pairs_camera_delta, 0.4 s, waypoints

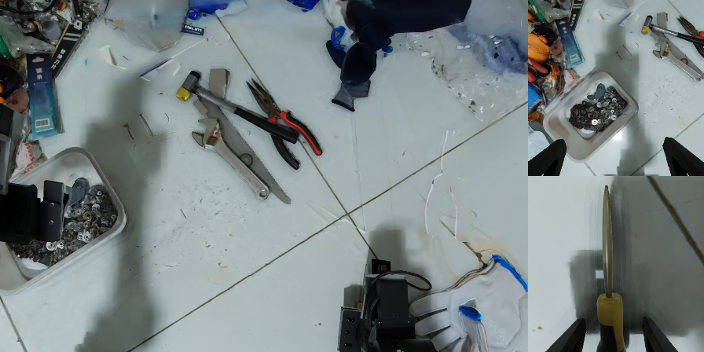R 169 253 837, 1 10 99, 99 12 -2, 54. L -290 16 602, 5 -23 97, 99 14 -2, 92. Camera 887, 0 -24 -97

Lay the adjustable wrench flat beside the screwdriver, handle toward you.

R: position x=-6 y=-33 z=-85 rotation rx=+0.7 ry=+0.0 rz=-1.3 grip=-1 | L: position x=+0 y=+0 z=+0
